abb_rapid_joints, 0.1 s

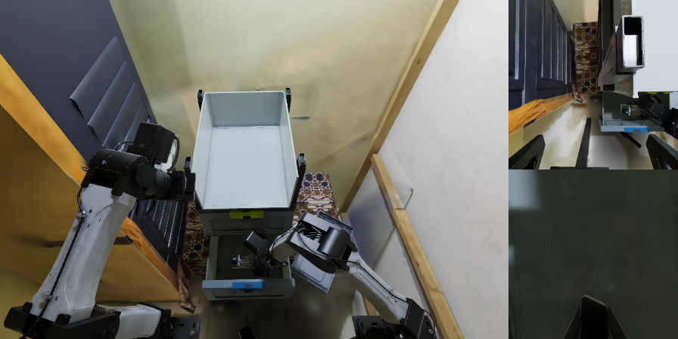R joints 56 149 78 -1 -6 -34, 241 65 68, 8 31 -95, 100 0 8, 21. L joints -15 78 98 -84 -8 -14, 277 267 558, 45 2 -89, 1 -100 -2, 95. Camera -94 55 1103, 62 1 -78, 0 -100 -1
T_ROB_R: MoveAbsJ [55.7,149.2,77.5,-0.9,-6.0,-34.4], vmax, fine, tool0;
T_ROB_R: g_MoveTo 21.4;
T_ROB_L: MoveAbsJ [-15.4,78.0,97.6,-83.8,-7.7,-14.0], vmax, fine, tool0;
T_ROB_L: g_MoveTo 94.6;

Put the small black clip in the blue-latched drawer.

T_ROB_R: MoveAbsJ [55.5,153.7,80.0,4.7,-5.7,-34.2], vmax, fine, tool0;
T_ROB_R: g_MoveTo 0.0;
